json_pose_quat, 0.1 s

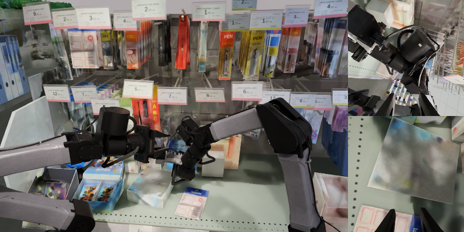R 270 67 89, 12 52 -85, 98 7 18, 36. L 181 85 285, 64 -73 -24, 34 -1 94, 35. Camera -484 -8 642, 92 9 -38, 10 -99 0
{"right": {"position": [0.270, 0.067, 0.089], "rotation": [0.131, -0.637, -0.720, -0.243], "gripper": 0.036}, "left": {"position": [0.181, 0.085, 0.285], "rotation": [0.601, 0.696, 0.368, 0.140], "gripper": 0.035}}

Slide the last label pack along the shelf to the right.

{"right": {"position": [0.266, 0.054, 0.057], "rotation": [0.105, -0.712, -0.679, -0.146]}, "left": {"position": [0.183, 0.084, 0.281], "rotation": [0.595, 0.700, 0.370, 0.140], "gripper": 0.036}}
